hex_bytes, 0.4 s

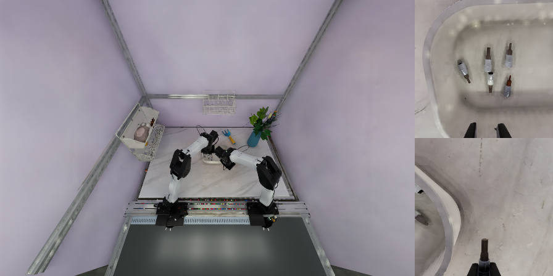R 169 850 422, 21 94 26, 65 6 -76, 10. L 8 822 510, 1 99 16, 100 0 -5, 19. Camera 919, 0 77 63, 100 0 0

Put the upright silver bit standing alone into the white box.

8F85F27C4875746539FFF76365B7877F380E86ECDC
